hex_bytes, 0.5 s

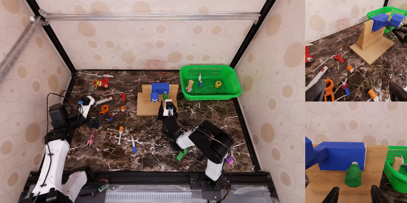R 78 763 467, -2 0 100, 100 0 2, 44. L -260 690 385, 62 36 69, 75 -1 -66, 90. Camera 912, 0 85 53, 100 0 0

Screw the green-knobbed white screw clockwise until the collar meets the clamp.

7FD7FD802800800800823800800800800800800033
